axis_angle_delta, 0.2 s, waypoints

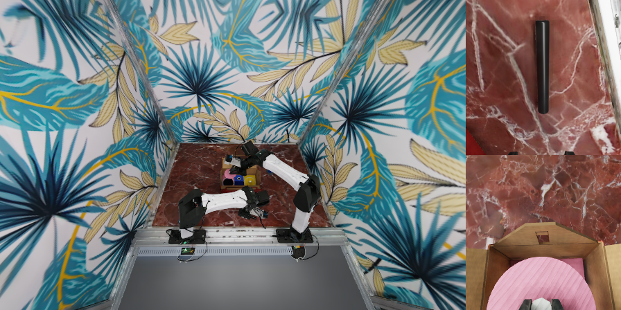R 304 58 218, -3 72 -70, 100 -3 -7, 13. L 115 -25 96, 7 -2 -100, -94 35 -7, 30. Camera -105 62 890, 63 -2 -78, -1 -100 2

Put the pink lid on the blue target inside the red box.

right position: -0.2 0.7 -3.6; rotation: 0.89 -0.31 0.33 2.9; gripper: 0.7
left position: -0.1 0.0 0.0; rotation: 0.97 0.06 0.25 0.5; gripper: 3.0
